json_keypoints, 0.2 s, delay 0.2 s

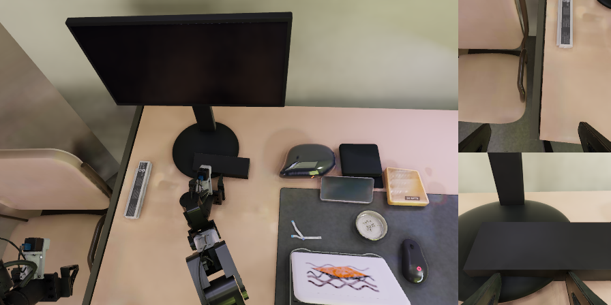R 597 -25 24, 96 -10 -26, -10 -99 1, 67. L 256 311 182, 60 4 -80, 6 -100 0, 90. Camera 142 -205 985, 49 11 -86, 7 -99 -9
{"right": {"points": [481.5, -12.8, 54.3, 601.3, 18.2, 23.2, 592.4, -68.3, 24.2]}, "left": {"points": [183.2, 307.1, 277.6, 258.8, 256.4, 182.0, 252.4, 366.3, 182.1]}}

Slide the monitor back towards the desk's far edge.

{"right": {"points": [462.0, -14.4, 60.8, 581.9, 17.3, 30.1, 573.0, -69.9, 30.9]}, "left": {"points": [183.1, 307.1, 277.4, 258.6, 256.4, 181.8, 252.4, 366.1, 181.9]}}
